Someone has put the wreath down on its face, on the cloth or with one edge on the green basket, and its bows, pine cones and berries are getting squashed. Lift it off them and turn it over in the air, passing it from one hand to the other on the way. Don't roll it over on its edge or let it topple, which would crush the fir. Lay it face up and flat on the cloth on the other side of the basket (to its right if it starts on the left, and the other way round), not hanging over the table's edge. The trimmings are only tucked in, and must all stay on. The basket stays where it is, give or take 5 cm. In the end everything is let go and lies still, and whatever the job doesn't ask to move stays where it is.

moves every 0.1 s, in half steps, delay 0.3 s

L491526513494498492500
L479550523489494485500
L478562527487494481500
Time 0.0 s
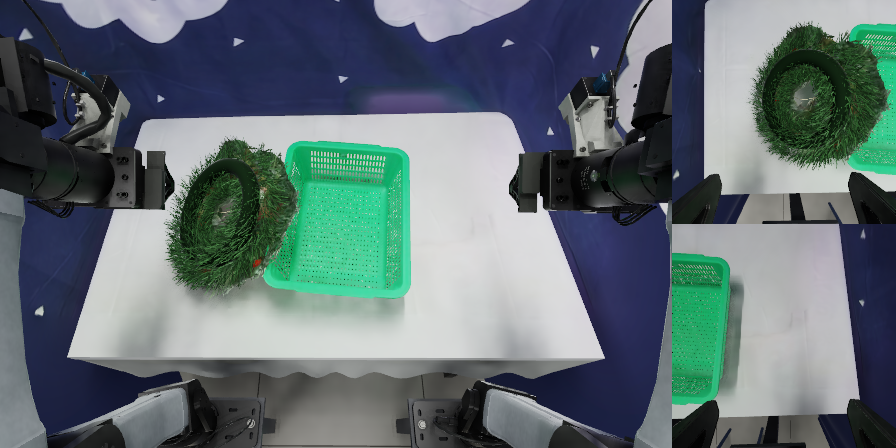C560 R571600322503588548600498498092 L434602325501587550600500498092

L481570525485496477500
L481570525488496473500
L477574525488494471500
L489554517491498477500
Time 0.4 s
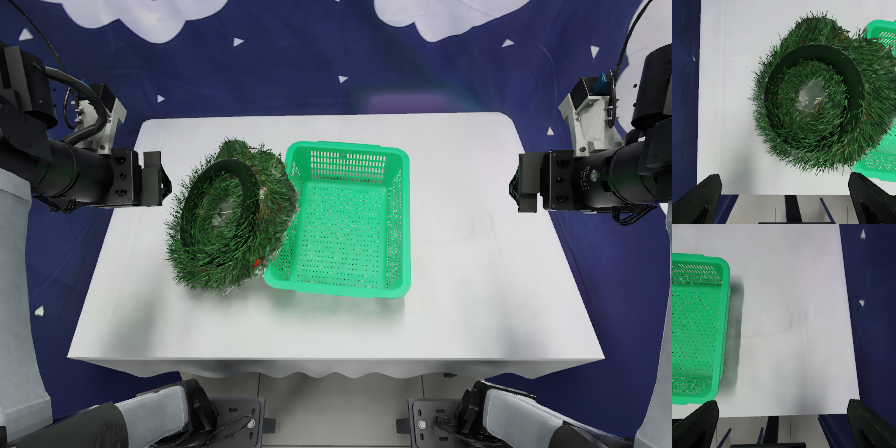C560 R571600322503588548600498498092 L429609328504589544600494503092

L491554513492498474500
L485558513494496472500
L479572511492492468500
L478580507492492464500
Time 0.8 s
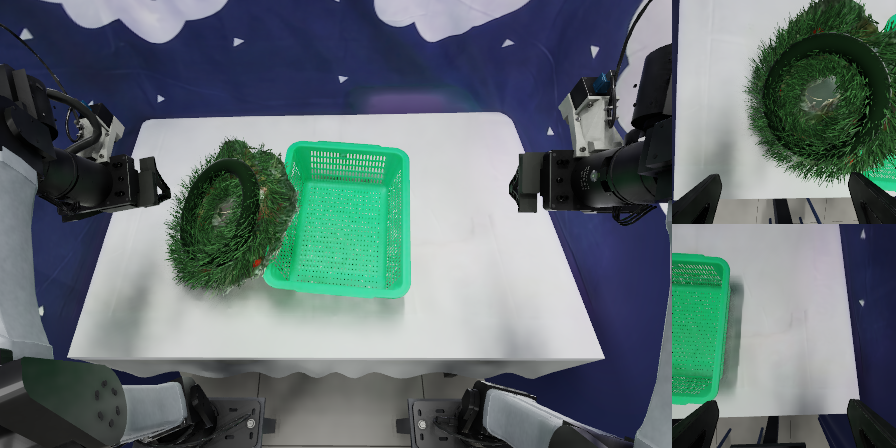C560 R571600322503588548600498498092 L425620331512592538598483510092

L482572503496492464500
L486562503498492468500
L496542504500496474500
L498534502501496478500
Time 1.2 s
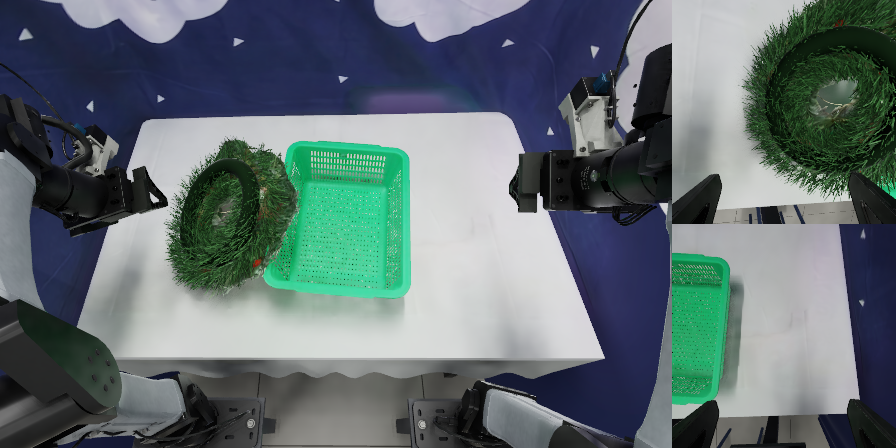C560 R571600322503588548600498498092 L419632332522591534594470518092

L498530500503496480500
L496530498503496480500
L498528498503498482500
L500522500503498484500
